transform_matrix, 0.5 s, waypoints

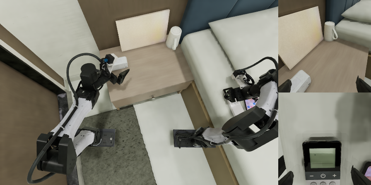R 224 -457 126, 20 7 -98, 26 -97 -1, 80. L 344 131 214, 71 -66 -26, -68 -74 1, 92. Camera -28 37 881, 33 0 -95, 1 -100 0
right matrix: 0.945 0.262 0.198 0.224 0.254 -0.965 0.067 -0.457 0.209 -0.013 -0.978 0.126; gripper: 0.080
left matrix: 0.198 -0.677 0.708 0.344 -0.167 -0.736 -0.657 0.131 0.966 0.012 -0.259 0.214; gripper: 0.092

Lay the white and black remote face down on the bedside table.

right matrix: 0.949 0.248 0.197 0.223 0.239 -0.969 0.068 -0.456 0.208 -0.017 -0.978 0.104
left matrix: 0.198 -0.677 0.708 0.344 -0.167 -0.736 -0.657 0.131 0.966 0.012 -0.259 0.213
